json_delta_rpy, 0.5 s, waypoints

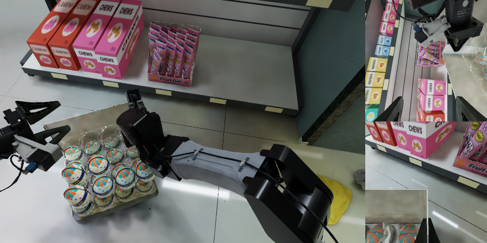R 413 78 62, 84 29 -46, 33 -94 0, 2. L 334 232 174, 63 -76 -15, -25 -1 -97, 71. Camera 9 -17 641, 56 -5 -83, -3 -100 4

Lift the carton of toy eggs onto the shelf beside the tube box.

{"right": {"position": {"x": 40.2, "y": -65.2, "z": 1.0}, "rotation": {"roll": -0.2, "pitch": 0.3, "yaw": -7.9}, "grip": 0.00}, "left": {"position": {"x": 0.0, "y": -0.1, "z": 0.0}, "rotation": {"roll": 0.4, "pitch": -0.3, "yaw": -0.1}}}
